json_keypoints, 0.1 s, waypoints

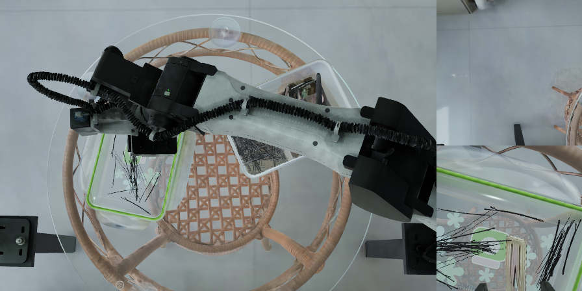R 171 125 56, -2 34 -94, 100 9 1, 38. L 274 444 314, 46 -1 -89, 0 -100 1, 94. Camera -8 -6 854, 20 1 -98, 2 -100 -1
{"right": {"points": [173.7, 83.8, 169.0, 142.2, 122.2, 55.9, 199.7, 127.3, 56.4]}, "left": {"points": [218.3, 445.1, 420.5, 274.0, 387.2, 314.7, 274.2, 501.2, 313.8]}}

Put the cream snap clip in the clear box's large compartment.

{"right": {"points": [172.5, 84.1, 168.1, 141.2, 122.9, 55.2, 198.6, 128.1, 55.8]}, "left": {"points": [218.3, 445.1, 420.6, 274.0, 387.2, 314.8, 274.2, 501.2, 313.9]}}
